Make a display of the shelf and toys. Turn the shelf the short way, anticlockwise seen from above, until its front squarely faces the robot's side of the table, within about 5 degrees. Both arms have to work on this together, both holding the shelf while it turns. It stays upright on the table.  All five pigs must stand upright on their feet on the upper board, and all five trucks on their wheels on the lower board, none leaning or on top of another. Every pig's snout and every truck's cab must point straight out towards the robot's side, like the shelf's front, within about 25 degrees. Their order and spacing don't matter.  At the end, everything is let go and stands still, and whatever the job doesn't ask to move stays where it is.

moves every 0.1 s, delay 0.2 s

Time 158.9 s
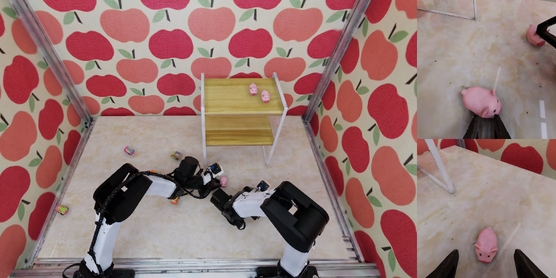C551 R556712347566546559565504424065 L515721364582553523529496404019

L502496502501500499506
L502496502
L502496502501500499506
L502496502
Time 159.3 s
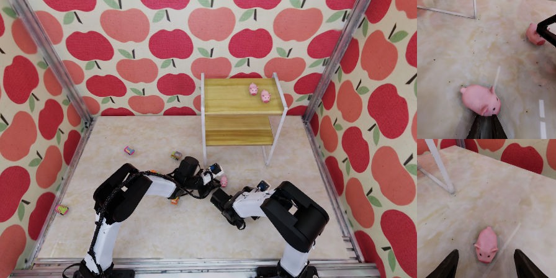C551 R556712347566546559565504424065 L515722364582553522529496404014

L502496502502500499506
L502496502502500498506
L502496502
L502496502502500498506
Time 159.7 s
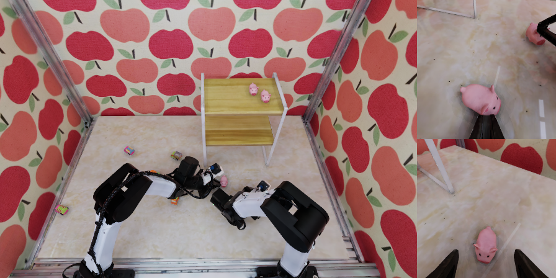C551 R556712347566546559565503424065 L515722364581554522529496404009

L504490503503501496500
L509479504505503493506
L511474504506504491506
L511476503505503492500
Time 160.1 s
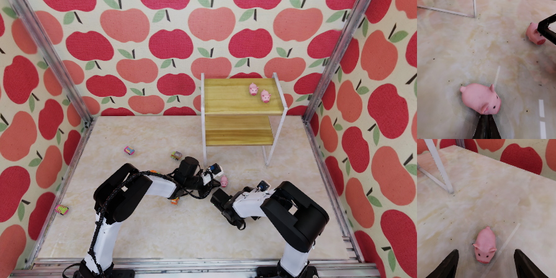C551 R556712347566546559565503424065 L515722364582553522529496404005

L509478503504503493506
L508480503504503494500
L508481502503503494506
L507481503504502494500
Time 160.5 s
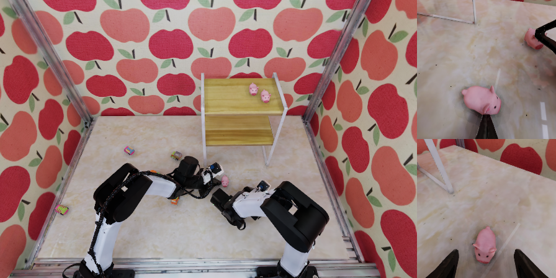C551 R556712347566546559565503424065 L516720365583551523528497404000

L507482503504502495500
L507482503503502495500
L506483502503502495500
L507483502503502495500
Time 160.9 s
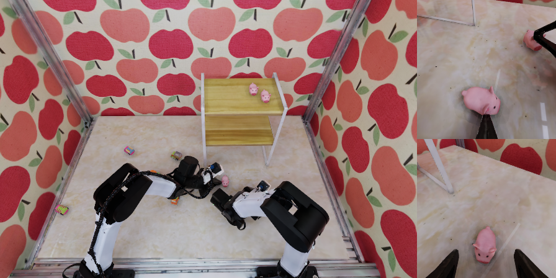C551 R556712347566546559565503424065 L516720365584550523528497404000

L506483502503502495500
L506483502503502495500
L506483502503502495500
L506483502503502495500
L506483502503502495500
L506485502503502496500
L505487502502501497500
L504488503502501498500
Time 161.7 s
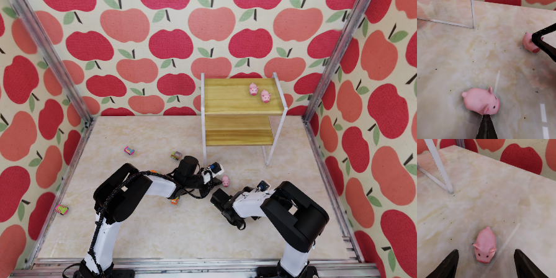C551 R556712347566546559565503424065 L516719365585549522527497404000

L503489503
L503489503
L503489503
L503489503
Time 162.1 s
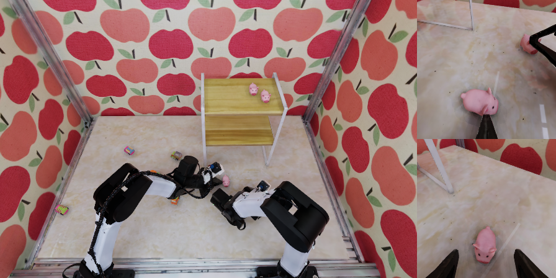C551 R556712347566546559565503424065 L517718364585548521526497403000

L503489503
L503490503
L503491503
L502492502
L501494501
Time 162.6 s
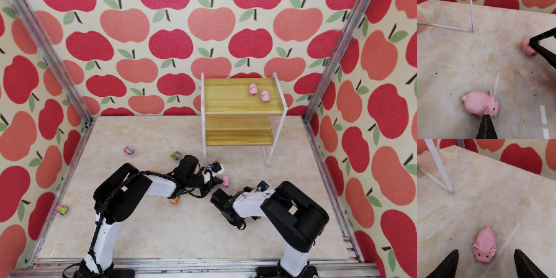C551 R556712347566546559565503424065 L517717365586547522526498403000

L500495500
L500495500
L500495500
L500495500
L500495500
L500495500
L500497500
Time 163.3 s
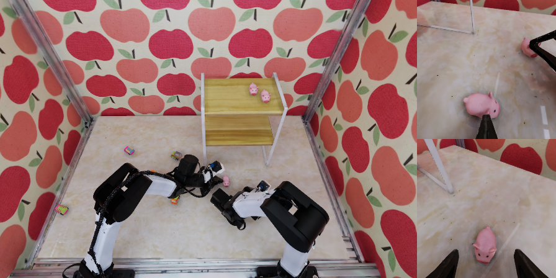C551 R556712347566546559565503424065 L517717365586547522526498403000

hold
hold
hold
hold
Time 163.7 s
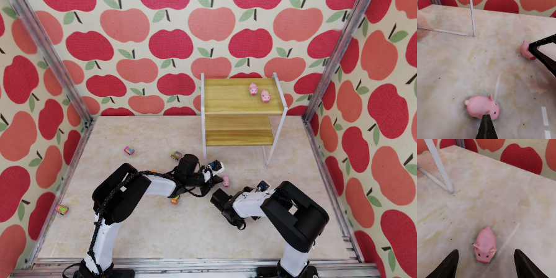C551 R556712347566546559565503424065 L518715366586546522526499403000

R501499499500500499500
R503498498499500497500
R503497498499500497500
R503498498499500497500
R502498499
R502499499
R502499499
R502499499
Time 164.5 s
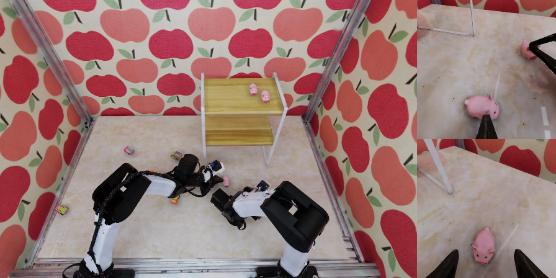C551 R556712347567545559565501424065 L518716365586546522526498403000

R502499499
R502500499
R502500499
R501500499
hold
R501500498
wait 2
L488498505500494500500
L475496511499489500500
L464495515498482500514
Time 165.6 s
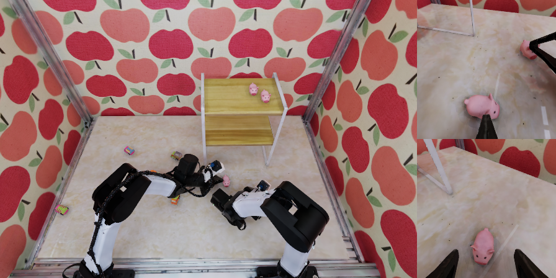C551 R557712347567545559565501424065 L517716365586546522526498403000

L460493520498476500506
R502508504500503500495 L461493521498472500500
R504516509500507500495 L462493521498471500500
R506521512500507500491 L460494523498470499509
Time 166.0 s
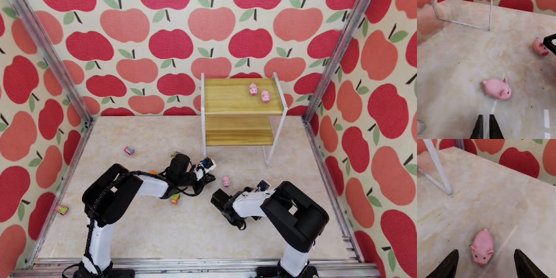C551 R557712347568545558565500424064 L506714369580548535542496409004

R508521512501507501491 L458494524499469499509
R508518509503504502492 L456494524499468500511
R506516509503502503500 L456494523498468500506
R504511508503501503500 L456493523498468500508
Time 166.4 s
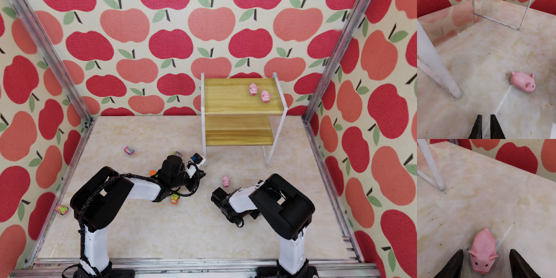C551 R559718349572544553561497421052 L495713374568551553564495423014

R504508504 L454495522498468500505
R504506500500500500495 L452500519496468501508
R504505498499500500495 L450503517495468501506
R505504498499500499491 L449504516495467501509
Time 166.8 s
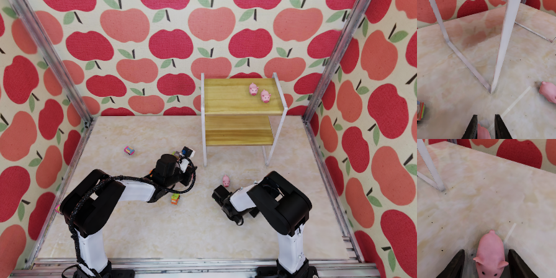C551 R559720351571545554560501420050 L486708380555550567580494440022

R505504497499501499491 L448504515495467501506
R505504497499501499491 L449504514495467502508
R505504497499501499491 L449502514495467502505
R505504497499501500491 L450499516496467502508
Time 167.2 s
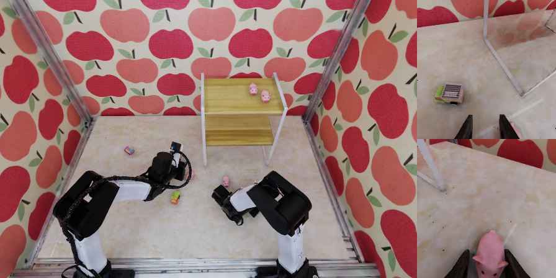C551 R559720352571544554560501420037 L472708385532553578594493467034

R505503497499501500491 L450494518498467501506
R505503498499501500491 L450493517498467501509
R505503497499501500491 L449494515498467502506
R505488498499499500491 L449496513497467502508
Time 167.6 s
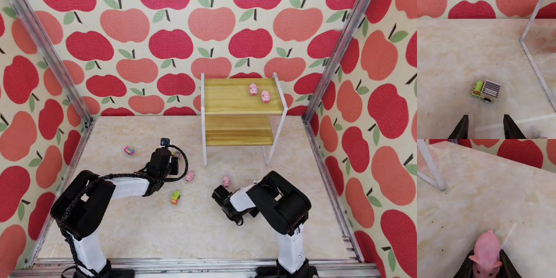C551 R559720352571544554560501420025 L460707390509557582600493494044

R504473498499498500491 L449499512496468502505
R504474498499498500495 L460505506496475503500
R502468499499496499495 L464510503495477504506
R500467500497493498495 L467516500494479504506
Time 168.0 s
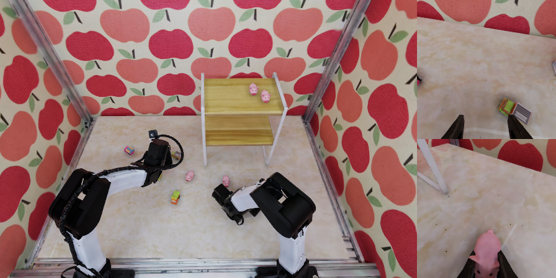C551 R558714352570544556562503421023 L449701396489556582598491519051

R496459502497491498506 L466516503494478504500
R496468502498492499500 L470516501495482505500
R493469504497492498500 L469515501495481505505
R489468507497491498500 L469515500494481505505
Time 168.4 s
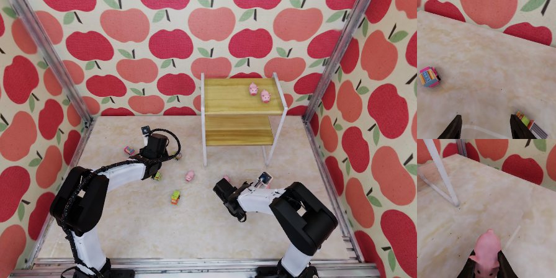C551 R558705353567544560565503424023 L443700398479558578594491532056

R484459510498490499500 L466513503494479505500
R486465509499491501500 L470513500495482505500
R486466509499491500500 L469515498495481505500
R485467508498490500500 L468516498494480506500
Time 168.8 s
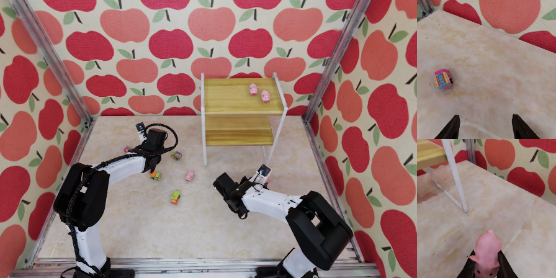C551 R555695354563544564571501430023 L437699401469560574589491545061

R481461511498489501500 L466515501494479506500
R484466509499491502500 L470514498494482506500
R483467509498490502500 L469515496494482506500
R482468508497489502500 L468516496493481506500
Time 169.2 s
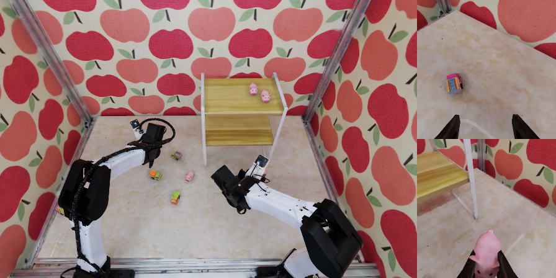C551 R551682358558542570577500436023 L430698404458561567581492558061

R479461511498488503500 L466516499493479507500
R482467509499490504500 L470517496493482507500
R482467509499489504500 L470519493493482507500
R481467508498488503500 L469521492492481507500
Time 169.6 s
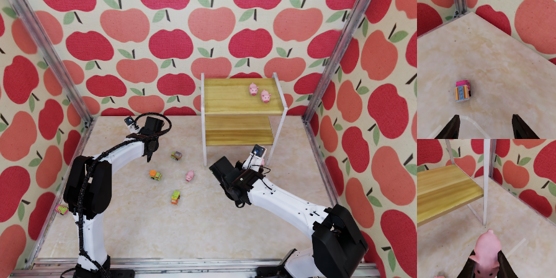C551 R547671360553542574581498442023 L424698407450563560572492569061

R477460510498487504500 L466521496492479507500
R480465509499489505500 L470520494493482508500
R480465508499488505500 L476527488493487508500
R480466508498488504500 L482532485493491508500
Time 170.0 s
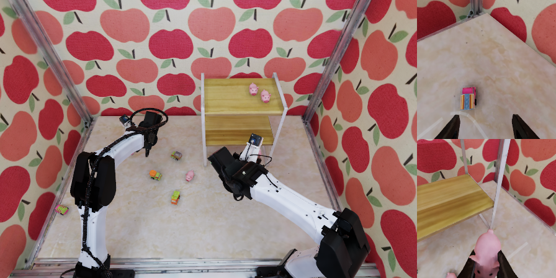C551 R543663362548542577585497448023 L419699409443564552563493578061

R477459510499486504500 L485537488494493508500
R480466509500488504500 L487537488493494508500
R479470510499488503500 L487532488493494508500
R477470510497487503500 L488524489495495508500
